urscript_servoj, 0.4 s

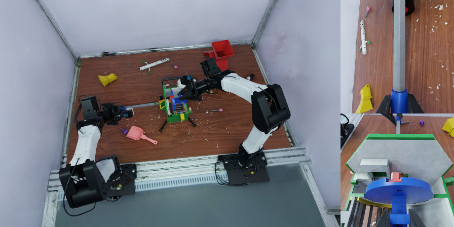R joints 22 96 65 -28 -55 -54, 295 -35 152, -4 86 -50, 100 5 0, 19. L joints 9 58 31 -22 34 95, 272 253 121, 62 -48 -62, -72 -5 -69, 18. Camera -199 45 936, 46 -2 -89, -9 -100 -2
servoj([0.3884, 1.6807, 1.1326, -0.4884, -0.9578, -0.9488]) # right
rq_move(199) # right
servoj([0.1551, 1.0124, 0.5376, -0.3881, 0.5964, 1.6578]) # left
rq_move(203) # left

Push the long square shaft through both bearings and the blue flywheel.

rq_move(255) # right
servoj([0.1425, 1.0052, 0.5498, -0.3920, 0.5683, 1.6442]) # left
rq_move(255) # left
